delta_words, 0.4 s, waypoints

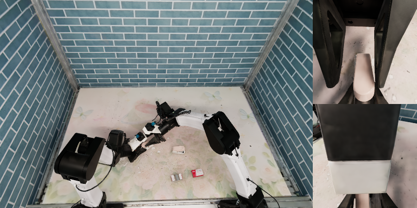R -41 823 442, -79 42 -45, -50 -2 87, 37. L -54 866 428, 72 56 41, 50 -1 -86, 26. Camera 880, 1 77 64, 100 -2 0

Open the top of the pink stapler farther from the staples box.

R right 2 down 8 near 6 tipnear 1 tipright 1 close 1 L right 0 close 6
